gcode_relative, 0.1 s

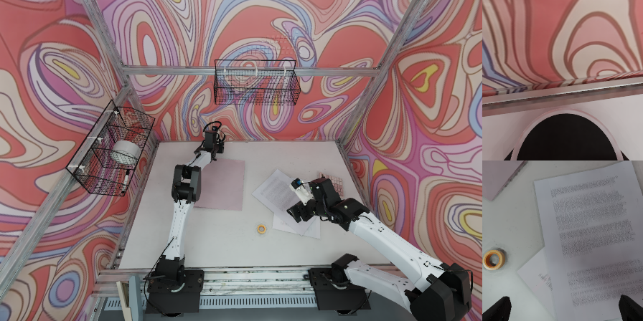R 240 -167 146, 48 33 -82, 56 -83 0, 88. L 694 193 32, 81 -12 -58, -14 -99 1, 59. Camera -115 72 873, 63 -2 -78, -2 -100 1

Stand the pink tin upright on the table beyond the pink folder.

T1 G91 G1 X0.0 Y0.0 Z0.0 A0.0 B0.0 C0.0 S88.0
T2 G91 G1 X0.0 Y0.0 Z0.0 A0.0 B0.0 C0.0 S57.8
